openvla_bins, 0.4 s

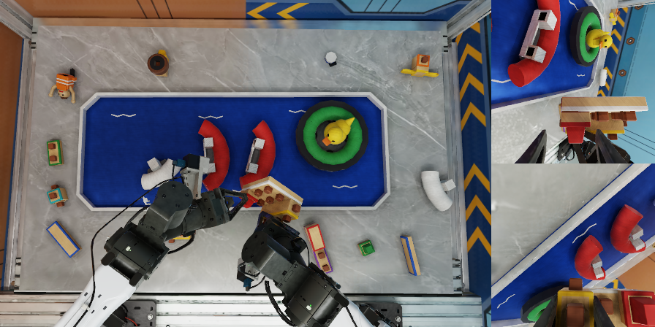R 50 124 720, -18 -40 90, -76 -52 -39, 31. L -23 76 690, 76 -20 62, 57 -24 -78, 49. Camera 860, 1 -10 -100

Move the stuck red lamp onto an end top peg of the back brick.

127 128 127 128 127 127 0 130 130 129 127 128 130 133
